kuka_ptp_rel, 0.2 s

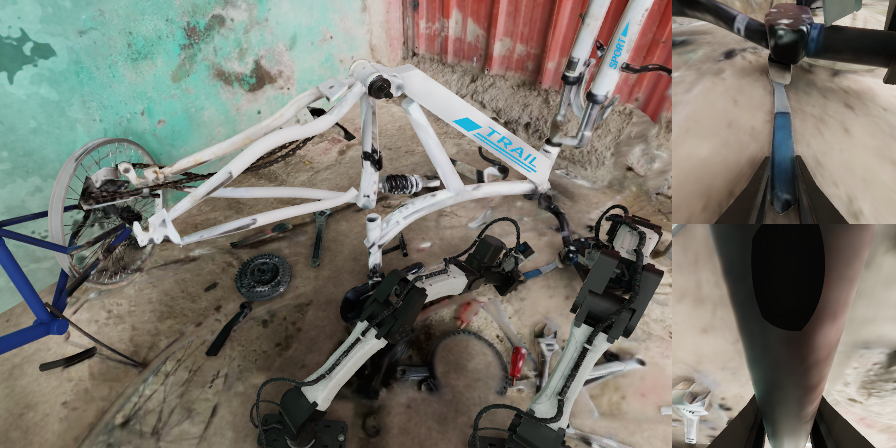R joints -32 134 112 -70 1 -42, 379 -466 38, -3 1 -100, 18 -98 -1, 34. L joints -45 160 129 -3 18 11, 461 -303 13, 34 -78 -53, -91 -40 1, 25. Camera -249 -10 964, 68 19 -71, 14 -98 -13

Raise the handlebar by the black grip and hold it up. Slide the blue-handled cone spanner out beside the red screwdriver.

R: PTP_REL {A1 0.22, A2 0.20, A3 2.05, A4 -2.11, A5 0.23, A6 0.21}
R: GRIP(23.3)
L: PTP_REL {A1 0.06, A2 0.07, A3 -0.13, A4 0.39, A5 0.15, A6 0.09}
L: GRIP(14.1)
